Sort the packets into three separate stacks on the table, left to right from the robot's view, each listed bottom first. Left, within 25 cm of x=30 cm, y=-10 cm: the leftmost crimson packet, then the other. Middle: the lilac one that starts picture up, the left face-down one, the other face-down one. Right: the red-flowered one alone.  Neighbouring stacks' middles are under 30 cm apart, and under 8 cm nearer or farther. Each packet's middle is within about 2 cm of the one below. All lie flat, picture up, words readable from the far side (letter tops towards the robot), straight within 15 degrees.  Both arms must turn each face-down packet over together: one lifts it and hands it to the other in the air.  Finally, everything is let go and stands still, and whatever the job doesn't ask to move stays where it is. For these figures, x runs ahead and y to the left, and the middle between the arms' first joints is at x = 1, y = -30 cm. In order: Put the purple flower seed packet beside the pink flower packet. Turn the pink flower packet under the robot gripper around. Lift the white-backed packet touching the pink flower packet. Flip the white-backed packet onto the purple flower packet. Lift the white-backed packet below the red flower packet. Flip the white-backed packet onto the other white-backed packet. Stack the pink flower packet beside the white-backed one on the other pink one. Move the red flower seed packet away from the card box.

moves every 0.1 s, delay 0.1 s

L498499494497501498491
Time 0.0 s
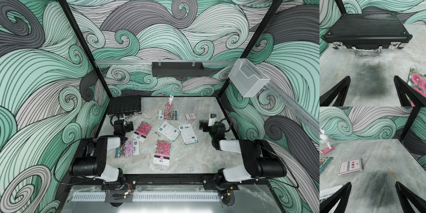C550 R592680363503541591600499497091 L431686361486554583599503515091

L496498488494502496491
L494495478489504492480
L491493471485505488484
L492495465481507485477
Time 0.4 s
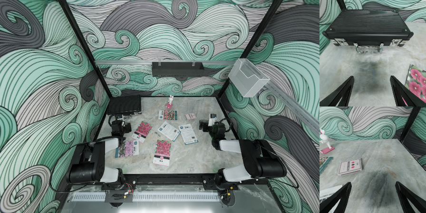C550 R592680363503541591600499497091 L428685357488559580599500515071

L496497462478509483485
L499503457476511482480
L502506454475512481487
L504508452475513480484
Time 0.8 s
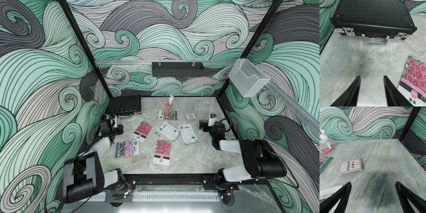C550 R592680363503541591600499497091 L421682348498573568598489514044

L505506452476513479490
L505507452476513478488
L506509452476513477493
L507510451477513477492
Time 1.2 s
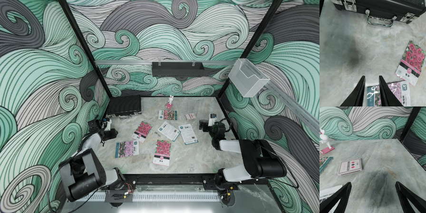C550 R592680363503541591600499497091 L417684336515586550596477512026

L508508451478513477495
L511503464485511482500
L511502468487510483500
L511500471489508484500
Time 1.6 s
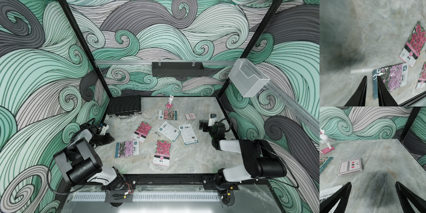C550 R592680363503541591600499497091 L414688325531590530593464511020

L506501473489506484500
L506499477491505486500
L508498480492505488500
L508497482493505489500
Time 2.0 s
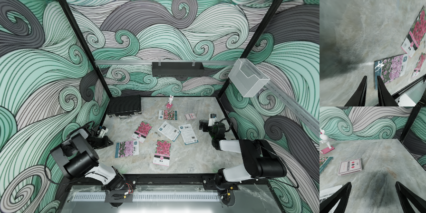C550 R592680363503541591600499497091 L413690319541589520589457510020

L506497483492504490500
L505497483492503490500
L505497483492503491500
L506497483492502490500
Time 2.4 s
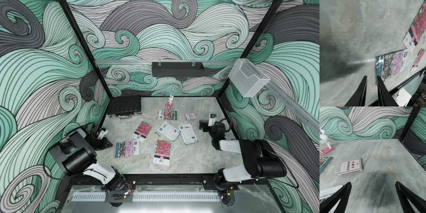C550 R592680363503541591600499497091 L412691316546588515588453510020

L506497484493502491500
L507495487494502492500
L508494490495501493500
L508493492496501493500
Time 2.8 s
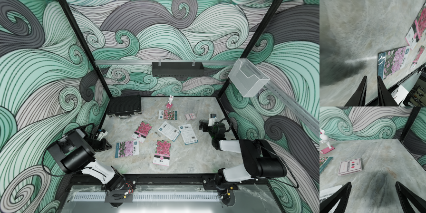C550 R592680363503541591600499497091 L412692313548587511587451510020

L508493493496500493500
L508494493496500493500
L508494493496500493500
L508494493497500494500
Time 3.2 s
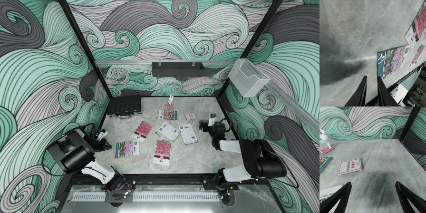C550 R592680363503541591600499497091 L412691313549587510586450510020

L507495494498500495500
L506496496499500497500
L504497499
L502498501
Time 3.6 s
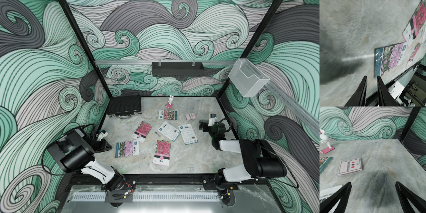C550 R592680363503541591600499497091 L413690311552585507584447512020

hold
L500499502
hold
hold
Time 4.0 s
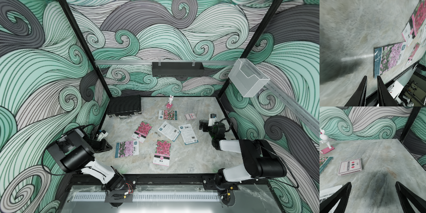C550 R592680363503541591600499497091 L413690311553584507584446512020

L505505502
L509509503
L509510502
L510511502500500501500
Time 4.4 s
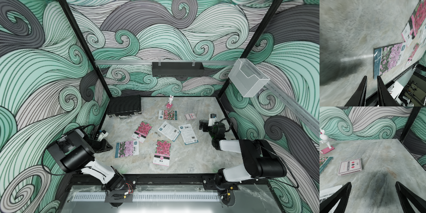C550 R592680363503541591600499497091 L414691311554584508583446512020

L508511503
L506510503
L504508502
L503508502
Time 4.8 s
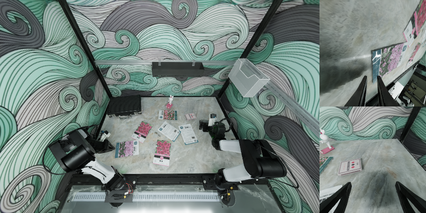C550 R592680363503541591600499497091 L417693311554584507583446511020

L503508502
L504508501
L504508501
L504509501
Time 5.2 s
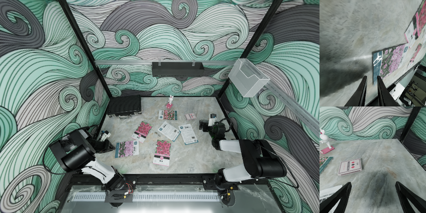C550 R592680363503541591600499497091 L417694312553584508584446511020

L504509501
L504509501
L504508500
L504507499
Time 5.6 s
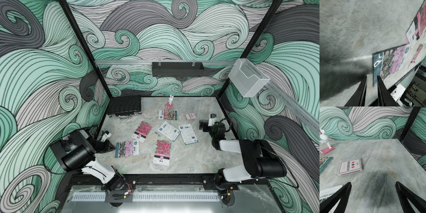C550 R592680363503541591600499497091 L417695312553585508584447511020

L504507499
L504506499
L504506499
L502505500
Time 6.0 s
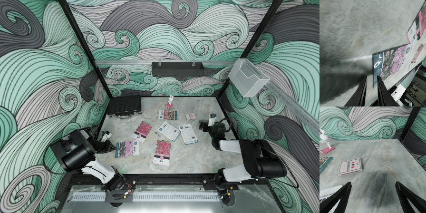C550 R592680363503541591600499497091 L418696312553585508584447511020

L501504500
L501504500
L501504499
L501504499
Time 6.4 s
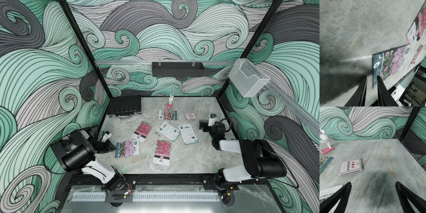C550 R592680363503541591600499497091 L418696312553584509583446512020

L500504499
L500504499
L500504499
L500504499
L500504499
L500504499
L501502499
L502500499
L505499500
L507499500
L508499500
L507499499
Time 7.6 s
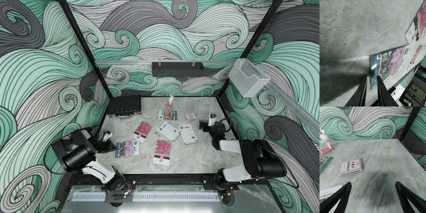C550 R592680363503541591600499497091 L420696313553584508583446512020

L505501499
L504502499
L502502499
L500502499
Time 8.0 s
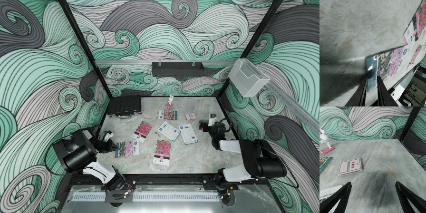C550 R592680363503541591600499497091 L422696313554584509583446512020

L500502498499501501495
L500502498499501501495
L499501498499501501492
L498501498499501501493
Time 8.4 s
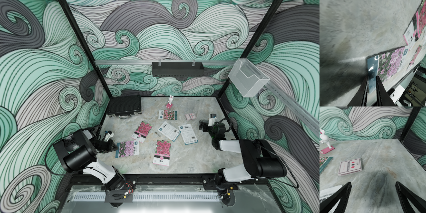C550 R592680363503541591600499497091 L422696313554584509583446512014

L498500498499501501495
L499499499499500500495
L499498500500500500495
L499498500
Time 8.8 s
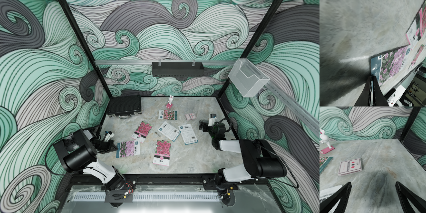C550 R592680363503541591600499497091 L422697312553585508584447511003

L499498500
L499498500
L500498500500500500506
hold
L500494500
L499489500
L499485501
L499482501
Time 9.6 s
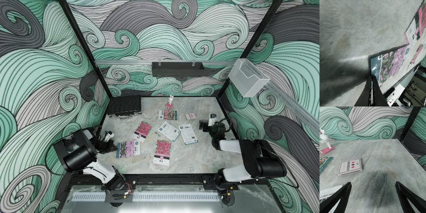C550 R592680363503541591600499497091 L422696312553584507583446512002

L499481501
L499480501
L500485501
L500489501
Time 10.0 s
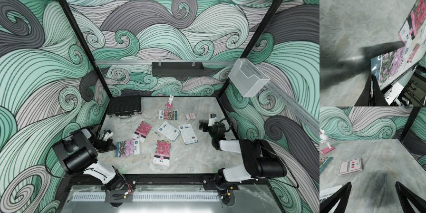C550 R592680363503541591600499497091 L422692312553584507583446512002

L500493500
L499494501
L498494502
L498494502
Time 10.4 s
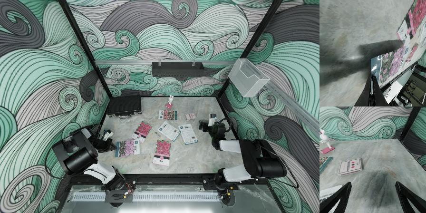C550 R592680363503541591600499497091 L422691312554584506583446512002

L498495502
L499497502
hold
hold
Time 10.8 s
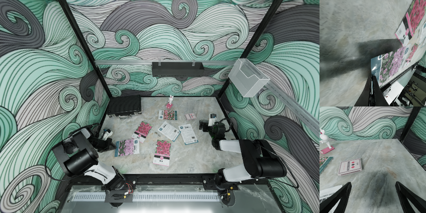C550 R592680363503541591600499497091 L422690312553585507584447511002

hold
L500497502500503500500
L500494503500507500500
L501489506500513500500
L504487506500517499500
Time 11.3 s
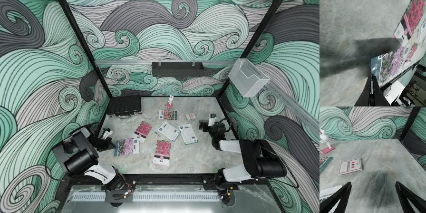C550 R592680363503541591600499497091 L421688314552585507585448508002

L507488505499522498500
L509492503497525497500
L511496503496527498500
L512499503496528498500
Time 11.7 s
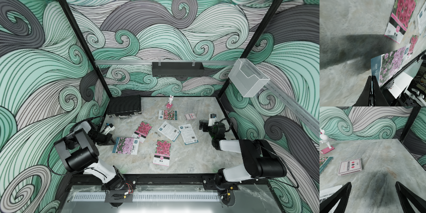C550 R592680363503541591600499497091 L422683318551586498585449488002

L513501502497528498500
L512503502497528498500
L513504502497528498500
L513505502497528499500
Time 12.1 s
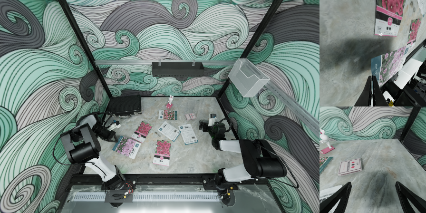C550 R592680363503541591600499497091 L425682321548586484579450464002

L515505501497528499500
L515505500497528500500
L516505500496528500500
L516505499496528500500
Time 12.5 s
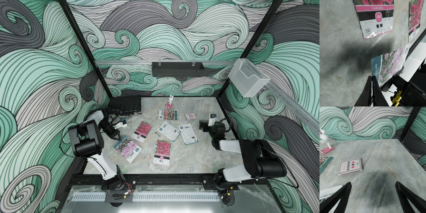C550 R592680363503541591600499497091 L430682323540587472566451443002

L517505499496528500500
L517505497496528500500
L518505496496528500500
L518505495496528501500
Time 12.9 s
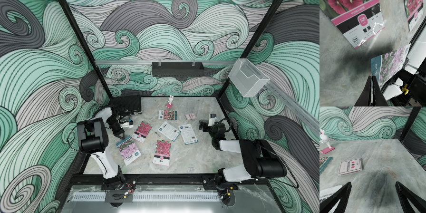C550 R592680363503541591600499497091 L436682325529588463547453425002

L519505494496528501500
L519505494496527502500
L518506493496527502500
L518506492496526502500
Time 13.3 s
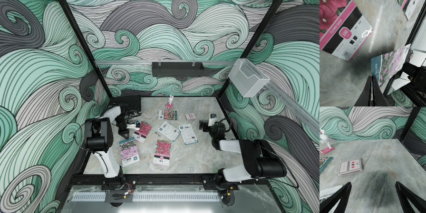C550 R592680363503541591600499497091 L442681324516589457525455414002

L515508491496524502500
L513510491495521502500
L507518492495514502500
L502525493495509502500
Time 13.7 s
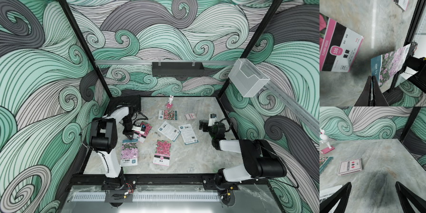C550 R592680363503541591600499497091 L448682323504590456504456411002

L499526494495504502500
L498527495496503501500
L499525496497502501500
L499524496497501501500
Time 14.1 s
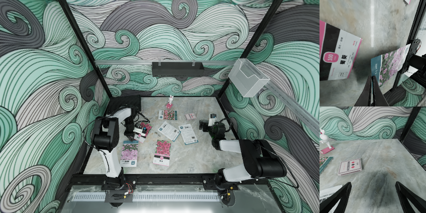C550 R592680363503541591600499497091 L448686323501589454500454411002

L499522495497501501500
L500520495497501501500
L500519495496501501500
L500519495496501501500
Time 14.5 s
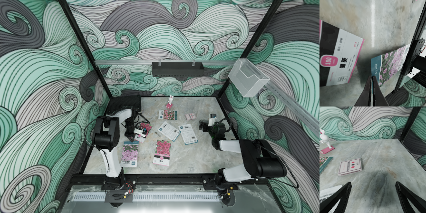C550 R592680363503541591600499497091 L448689323501589455500455411002

L500521494496501501500
L500518493496501501500
L500515493496501501500
L500512494496501501500
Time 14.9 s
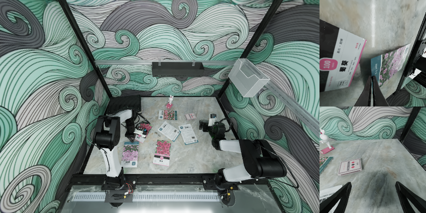C550 R592680363503541591600499497091 L448692323501589455500455411002

L500511493496501501500
L499511493496501501500
L499509493496501501500
L499506496
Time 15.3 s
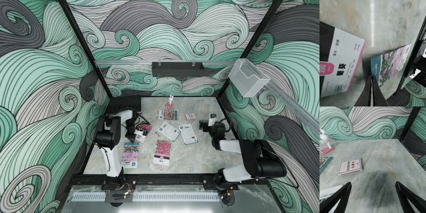C550 R592680363503541591600499497091 L448694322500588453500453412002

L500502499
hold
hold
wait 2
L500500500500500500514
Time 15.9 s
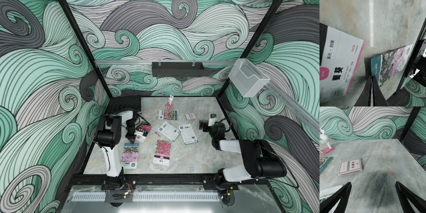C550 R592680363503541591600499497091 L448695322499588452500452412002

L500500500500500500507
hold
hold
hold
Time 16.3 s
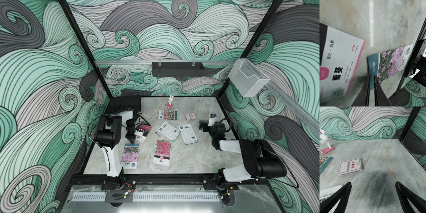C550 R592680363503541591600499497091 L448695322499588452499452412008

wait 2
L500490507501500499500
L500480514502500499500
L501476516509503496500
L501475514514505494500
L501481505519507492506
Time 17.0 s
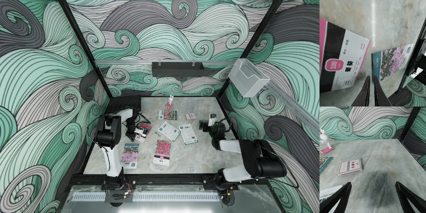C550 R592680363503541591600499497091 L449692325500589455497455411008

L502484505525507491506
L504489506528508491507
L505493510529508490500
L506495514530509490500
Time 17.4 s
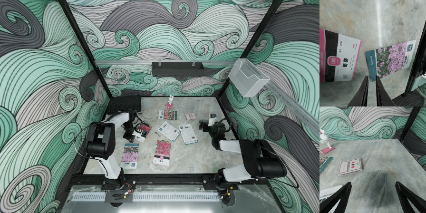C550 R592680363503541591600499497091 L448689322502596472486472405015

L506496516531509490500
L506495518532509491500
L506494519533508491500
L506494520534508492500
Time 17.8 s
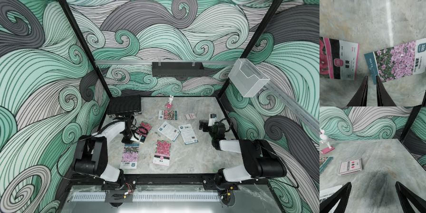C550 R592680363503541591600499497091 L449690320508600494475496403016

L506493520534508492500
L506492521534509493500
L506490523534509494500
L506489523533508495500
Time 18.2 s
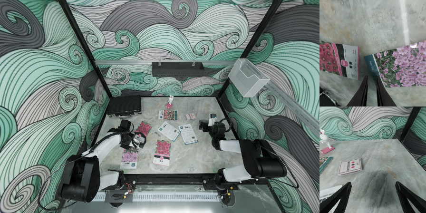C550 R592680363503541591600499497091 L450692319514597518467522408016

L506487523532507495500
L505486523525505496500
L504484523519503496500
L503484522514501496500
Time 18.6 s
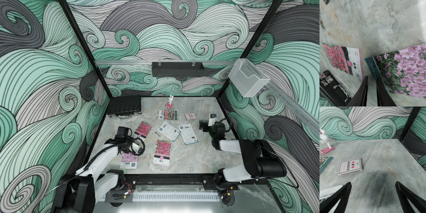C550 R592680363503541591600499497091 L450693319518592536461540417016

L503486518511500496500
L502488515509499496500
L502488514508499497500
L502489512507499497500
